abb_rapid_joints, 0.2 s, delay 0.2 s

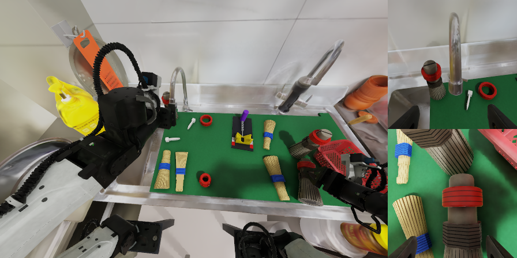R joints -60 80 45 -40 -35 -30, 215 -412 77, 61 10 -79, -31 -88 -35, 72. L joints -21 65 50 -7 -12 -5, 370 126 258, 92 -13 -36, -14 -99 0, 71. Camera 78 -2 556, 55 7 -83, 7 -100 -3
T_ROB_R: MoveAbsJ [-60.2,80.2,45.2,-39.8,-35.3,-30.0], vmax, fine, tool0;
T_ROB_R: g_MoveTo 72.3;
T_ROB_L: MoveAbsJ [-21.0,65.1,50.3,-6.9,-12.4,-4.6], vmax, fine, tool0;
T_ROB_L: g_MoveTo 71.0;

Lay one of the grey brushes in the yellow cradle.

T_ROB_R: MoveAbsJ [-59.8,82.5,43.6,-35.8,-34.8,-29.8], vmax, fine, tool0;
T_ROB_R: g_MoveTo 72.2;
T_ROB_L: MoveAbsJ [-20.2,69.3,51.5,-3.8,-11.6,-4.4], vmax, fine, tool0;
T_ROB_L: g_MoveTo 69.7;
